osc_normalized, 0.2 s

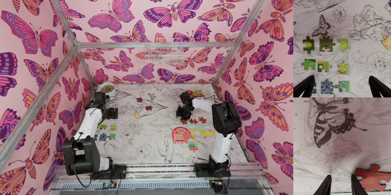R 359 -173 17, 7 20 -98, -44 -87 -20, 35. L 320 332 141, 42 0 -91, 0 -100 0, 92. Camera -137 90 879, 63 -1 -77, -2 -100 0

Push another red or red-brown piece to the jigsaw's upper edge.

[0.036, 0.017, 0.063, 0.012, -0.048, -0.007, 0.23, 0.000, 0.000, 0.000, 0.000, 0.000, 0.000, -1.00]
